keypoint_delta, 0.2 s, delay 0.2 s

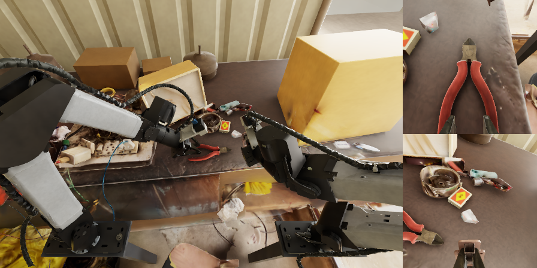R 146 447 339, -21 47 86, 90 -25 35, 8. L -16 523 350, 75 65 7, 11 -2 -99, 29. Camera 557, 0 78 62, 100 0 0

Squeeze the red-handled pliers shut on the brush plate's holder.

R484525499528436533517449518 L501498501500501495499500504
